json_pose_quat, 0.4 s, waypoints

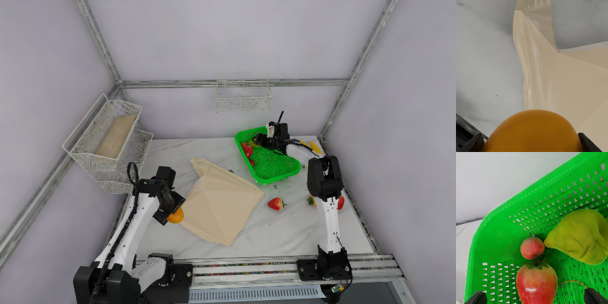R 611 -121 114, 66 49 -57, 12 -81 -57, 76. L 196 285 144, 15 1 -99, 80 -59 11, 72. Camera -123 75 860, 66 -2 -75, -3 -100 0
{"right": {"position": [0.611, -0.121, 0.114], "rotation": [0.300, -0.884, 0.054, -0.356], "gripper": 0.076}, "left": {"position": [0.196, 0.285, 0.144], "rotation": [0.030, 0.890, 0.449, 0.067], "gripper": 0.072}}

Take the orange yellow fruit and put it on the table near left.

{"right": {"position": [0.610, -0.120, 0.098], "rotation": [0.292, -0.898, 0.033, -0.328], "gripper": 0.075}, "left": {"position": [0.168, 0.355, 0.115], "rotation": [-0.085, 0.881, 0.448, 0.127], "gripper": 0.067}}
